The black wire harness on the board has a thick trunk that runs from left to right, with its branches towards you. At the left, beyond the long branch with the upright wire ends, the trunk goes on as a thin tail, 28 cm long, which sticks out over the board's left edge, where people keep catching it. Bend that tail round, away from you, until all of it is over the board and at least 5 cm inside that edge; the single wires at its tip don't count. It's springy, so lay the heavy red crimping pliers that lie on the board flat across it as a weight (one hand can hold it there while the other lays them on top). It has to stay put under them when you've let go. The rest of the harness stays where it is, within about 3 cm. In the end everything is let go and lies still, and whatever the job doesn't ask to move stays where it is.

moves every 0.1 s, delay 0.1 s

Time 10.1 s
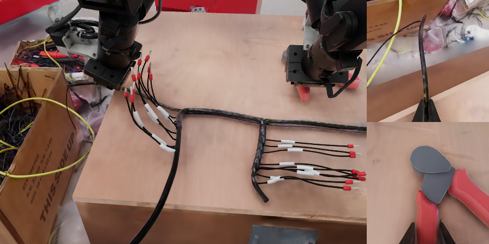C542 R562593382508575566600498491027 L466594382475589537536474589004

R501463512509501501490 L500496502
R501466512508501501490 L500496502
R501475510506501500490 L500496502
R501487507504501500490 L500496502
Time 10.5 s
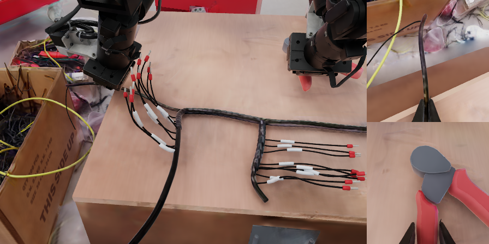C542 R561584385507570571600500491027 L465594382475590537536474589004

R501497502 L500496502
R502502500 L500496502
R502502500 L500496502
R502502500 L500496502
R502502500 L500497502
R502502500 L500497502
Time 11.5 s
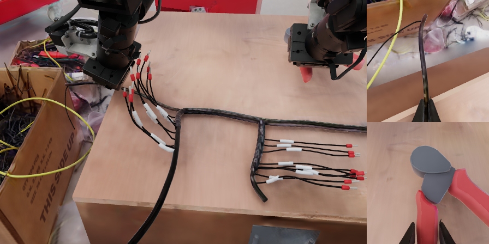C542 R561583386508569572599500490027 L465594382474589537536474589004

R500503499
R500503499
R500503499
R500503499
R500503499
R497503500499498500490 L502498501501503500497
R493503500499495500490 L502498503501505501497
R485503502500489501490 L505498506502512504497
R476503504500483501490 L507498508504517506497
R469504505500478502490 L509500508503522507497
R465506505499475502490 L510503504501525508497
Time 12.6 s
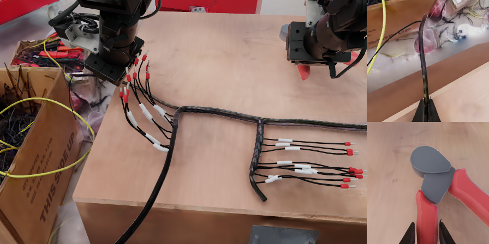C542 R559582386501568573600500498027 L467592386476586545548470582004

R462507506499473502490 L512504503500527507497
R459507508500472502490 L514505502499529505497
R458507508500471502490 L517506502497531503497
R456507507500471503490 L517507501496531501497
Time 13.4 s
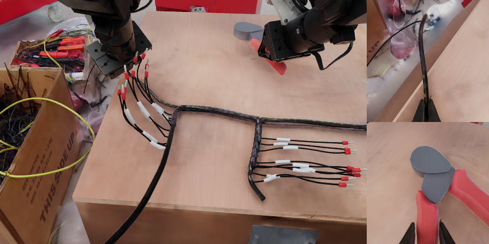C542 R542582392469567568591501541027 L473591393496584554585474546004

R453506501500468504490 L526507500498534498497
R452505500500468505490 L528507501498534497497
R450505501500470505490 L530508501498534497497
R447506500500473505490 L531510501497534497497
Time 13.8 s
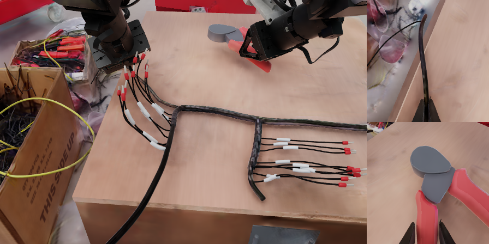C542 R532580396453564561579501561000 L477589395510583554594475521004

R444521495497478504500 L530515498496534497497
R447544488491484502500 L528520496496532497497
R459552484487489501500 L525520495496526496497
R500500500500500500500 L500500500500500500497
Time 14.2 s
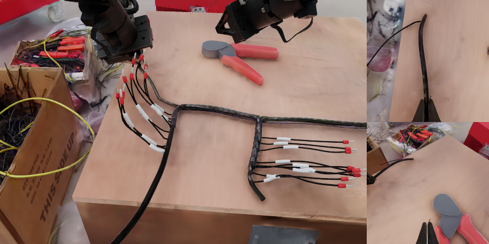C542 R517577400443559557569497572000 L482589396522584549597476496004

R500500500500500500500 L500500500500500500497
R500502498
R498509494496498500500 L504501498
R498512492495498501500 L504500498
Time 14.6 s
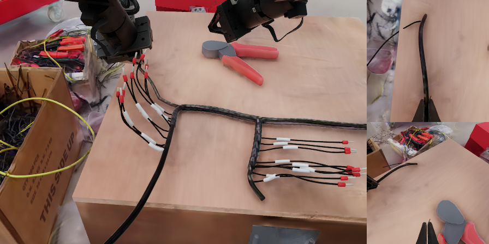C542 R517574401444557560570494571000 L481589396521584550597477497004

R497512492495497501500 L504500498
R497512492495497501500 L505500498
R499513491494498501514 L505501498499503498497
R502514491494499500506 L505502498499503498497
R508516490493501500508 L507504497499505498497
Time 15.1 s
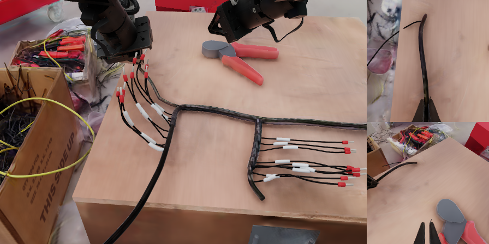C542 R517575401444558559570495571007 L481589396521584550597478497004

R514519489492503500500 L507507496499506497497
R521523487491505499515 L509509494498508497497
R527526485489507499510 L510512493498509497497
R529526484489507498515 L512513492497510496497
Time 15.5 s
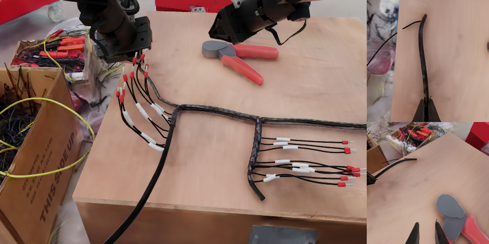C542 R520578400447561559572497569021 L481589396523584549597478493004

R529524484489508498511 L513516491497510496497
R528523484490507498515 L514517491496510496497
R525522485490507499510 L515518490495510496497
R521520485491506499505 L514518491495509496497
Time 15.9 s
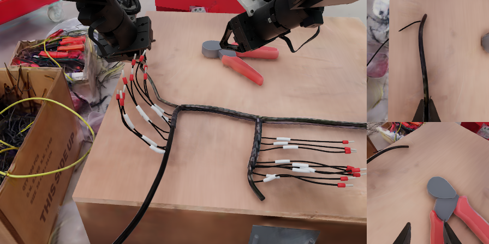C542 R528581398452565558577500564041 L483589396527583548596477486004

R517520486492505499507 L515519491495508496497
R514519486492504500507 L515519492495508496497
R514519486492503500500 L515519492494508496497
R513518487493503500500 L514519492494507496497
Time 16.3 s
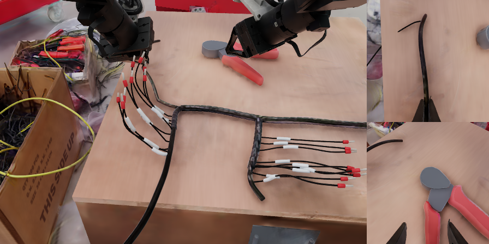C542 R531583397455567558579501561047 L484589395529583547596476482004

R511519487493502500500 L516519492494507496497
R508521487494502500500 L517519492494508496497
R506520487494501500500 L516519493494508496497
R506520488494501500500 L516519493495507496497
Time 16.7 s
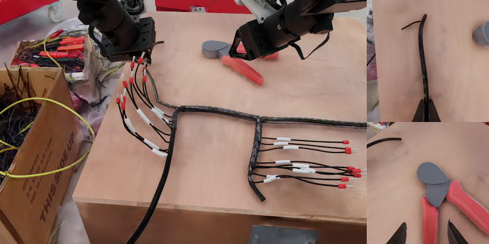C542 R532585396456568558580501560047 L485589395531584545595476479004

R506519489495501500500 L516519492495507496497
R506518489495501500500 L514519492495506496497
R506519489494501500500 L513518492495505496497
R506518489494501500500 L513518492495504496497
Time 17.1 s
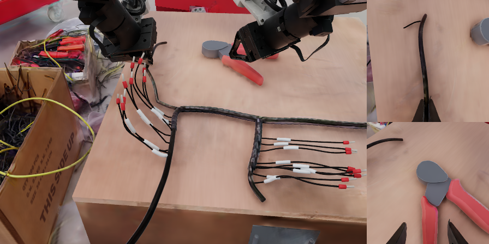C542 R532585396456568558580501560047 L486589395533584544594475477004

R505518489494501500500 L513518492495504496497
R505518489494501500500 L512518492495504496497
R505516490495501500500 L509516494496503497497
R504511493496500500500 L507510496497502498497
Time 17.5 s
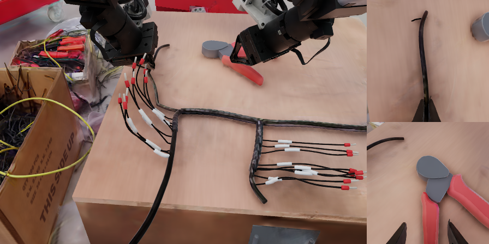C542 R533588395456570557581503559047 L487592394536584541593472476004

R502507496 L504506497
R500504498 L503504498
R499503499 L502504498
R499503499 L501503498
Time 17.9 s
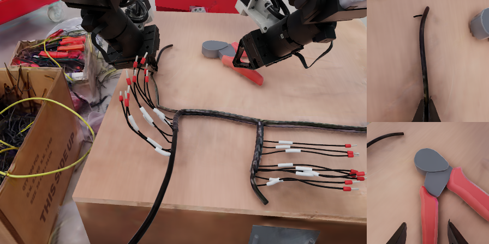C542 R534589394457571556581503559047 L488593394538584540592470475004

R499503499 L501503498
R499502499 L500503498
R499502499 L500502499
R499502500 L500502499
R499502500 L500502499
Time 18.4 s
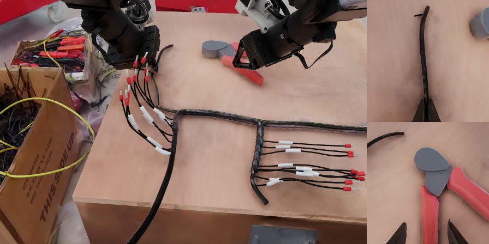C542 R534589394457571555581503559047 L489593394538584539592470475004

R499502500
R499502500
R499502500
hold
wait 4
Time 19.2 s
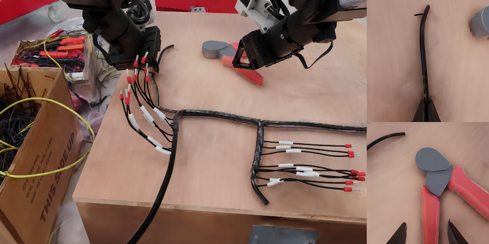C542 R534589394457571555581504559047 L489593394537584539592471475004

hold
hold
hold
hold
hold
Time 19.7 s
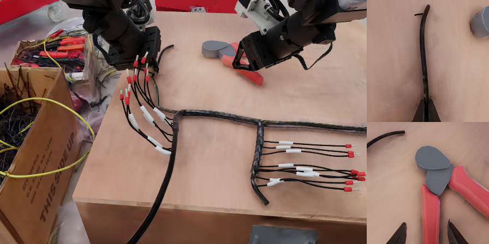C542 R534590394457571555581504559047 L489593394537584539592471475004

hold
R499502503502501500500
R498504506503501500500
R498507507504501500500
R498510506503501500500
R497510504
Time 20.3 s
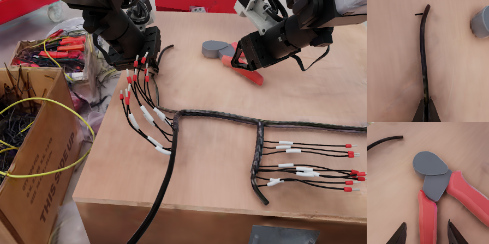C542 R534590397456568559581502559047 L489594394537584539592471475004

R497511503
R496509504
R494505506
R494498508
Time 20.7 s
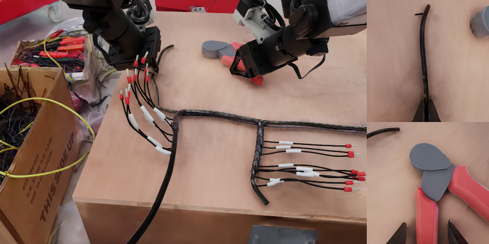C542 R534595396456569557581502559047 L489594394537584539592471475004

R495496507
R496496506502502499460
R497496505502502499460
R497496505501502499474
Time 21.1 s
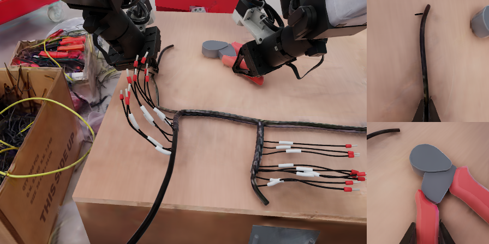C542 R533595397455569557580503559027 L489594394537584539592471475004

R498496506501502499474
R498496506502502499474
R499494505
R499491503
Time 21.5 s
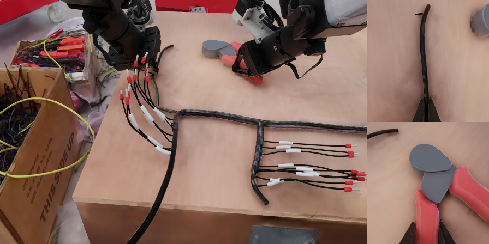C542 R533595397456569558581503559027 L489594394537584539592471475004

R498486503
R498480504
R496475504
R495470504
R494469504503500501490
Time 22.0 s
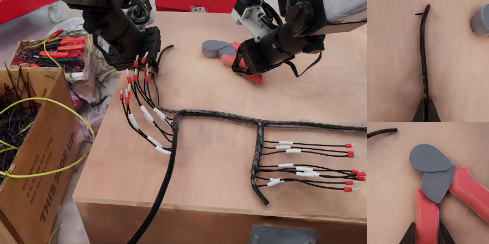C542 R533595397458571557582502558027 L489594394537584539592471475004

R493467504504500501490
R493468504505499501490
R493468504505499501490
R493468504505499502490
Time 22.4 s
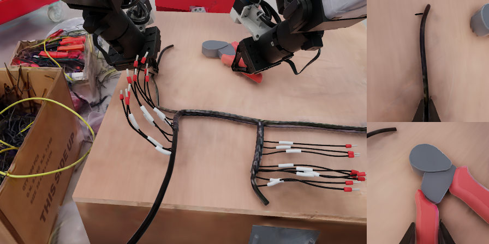C542 R533594397459572556582503557027 L489594394537584539592471475004

R493468504506499502490
R494469504506499502490
R494469504506499502490
R494470504505499502490
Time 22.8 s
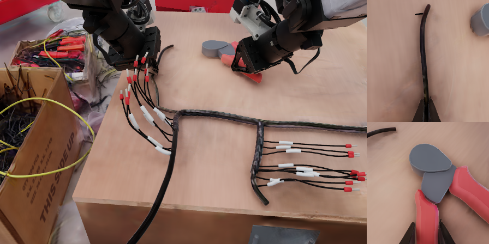C542 R533594397460572556583502556027 L489594394537584539592471475004

R495470504505498502490
R496472506506498502490
R497475507506499502490
R498483506505499502490
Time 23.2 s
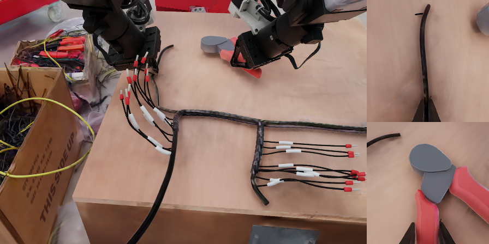C542 R532589397459571557582502557027 L489594394537584539592471475004

R498492504503499501490
R499499502
hold
hold
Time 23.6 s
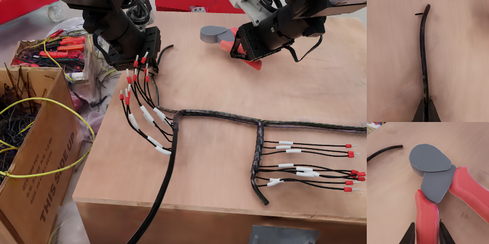C542 R531587398458569559582501557027 L489594394537584539592471475004

hold
hold
hold
R501503500
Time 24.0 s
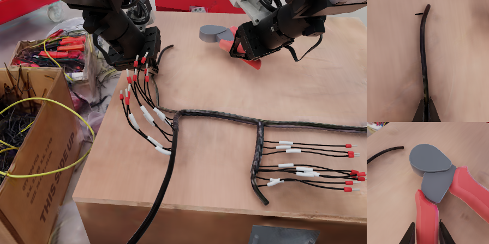C542 R531586398458569559582501557027 L489594394537584539592471475004

R501503500
R501504499
R500503499
R496504499499498500490
R492504498
R480504498499494501490
R469506496499491502490
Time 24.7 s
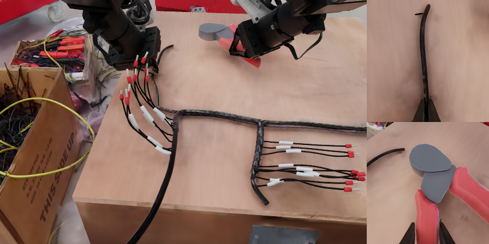C542 R530585399457568559581501558027 L489594394537584539592471475004

R458509494499488502490
R454516491497486502490
R466524490495489501490
R473529490495491501490
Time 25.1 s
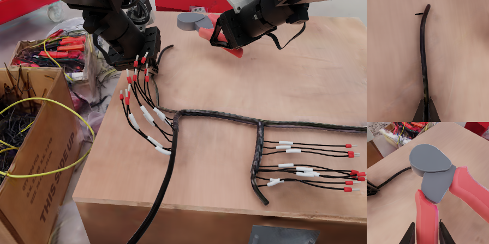C542 R517580398447565555573501568027 L489594394537584539592471475004

R478528493495493500490
R480526495495494500490
R481526495496494500490
R482527494496495500490
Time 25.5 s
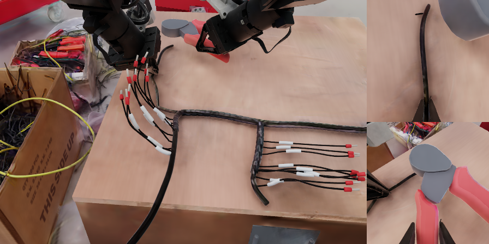C542 R512583398444565552569502572027 L489594394537584539592471475004

R486529494496496500490
R490531494496497500490
R493530496496498500490
R495530496496498499490
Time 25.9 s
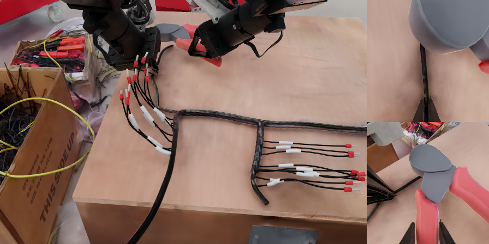C542 R509585397442565550567503574027 L489594394537584539592471475004

R495528496496498499490
R495526496497499500490
R494525496497499500490
R494524495497499500490
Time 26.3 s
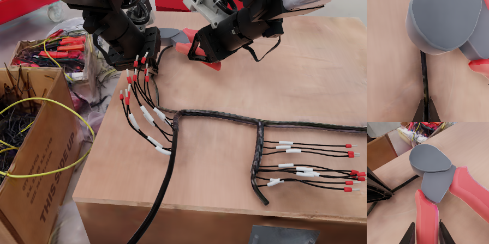C542 R509587398442564550567503574027 L489594394537584539592471475004

R495526493496499499490
R496526493495499499490
R497526493495499499490
R497526494495499499490
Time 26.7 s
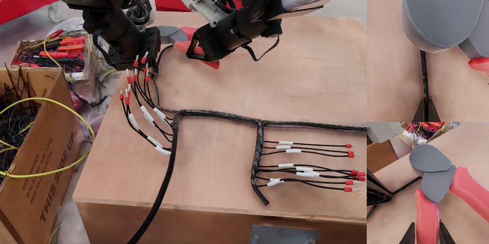C542 R508587398442564550567502574027 L489594394537584539592471475004

R497526494495499499490
R497522494496499499490
R498512496
R499502498
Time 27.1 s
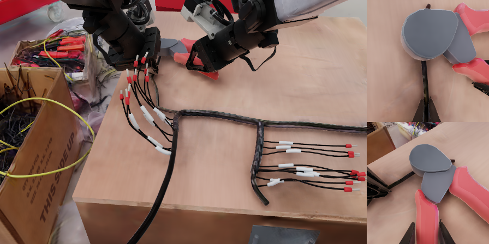C542 R508593397442567548567504574027 L488594393537584539593471476004

R499501498
R499501498
R499502498
R499501498
R499502498
R500502498
R501502499
R502502499
